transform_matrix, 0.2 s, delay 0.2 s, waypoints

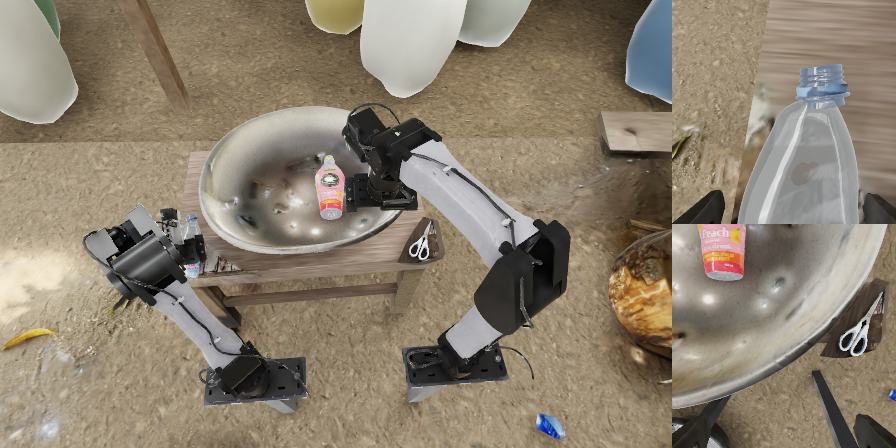R 290 -72 753, 26 0 -97, -5 -100 -1, 87. L 370 421 513, 71 6 -70, 8 -100 0, 84. Camera -135 32 1394, 52 -2 -86, -8 -100 -2
right matrix: 0.965 -0.045 0.257 0.290 -0.047 -0.999 0.001 -0.072 0.256 -0.013 -0.966 0.753; gripper: 0.087
left matrix: 0.702 0.077 0.708 0.370 0.052 -0.997 0.056 0.421 0.710 -0.002 -0.704 0.513; gripper: 0.084

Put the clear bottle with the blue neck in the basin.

right matrix: 0.969 -0.041 0.243 0.292 -0.038 -0.999 -0.015 -0.072 0.244 0.006 -0.970 0.749; gripper: 0.088
left matrix: 0.707 0.074 0.703 0.370 0.059 -0.997 0.045 0.421 0.705 0.010 -0.709 0.512; gripper: 0.085
